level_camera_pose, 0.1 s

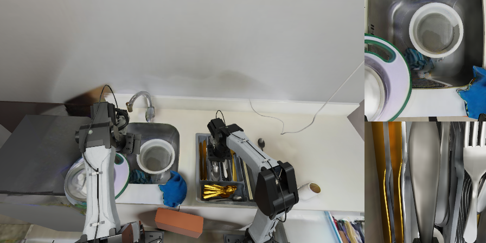R 181 780 394, -3 100 6, 100 3 -1, 10. L -193 584 350, 2 90 43, 100 -1 -3, 92. Camera 877, 2 78 63, 100 -3 0
R545695349497600506600503499010 L452646337502590543600499497092

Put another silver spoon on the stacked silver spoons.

R545701349500600502600500501000
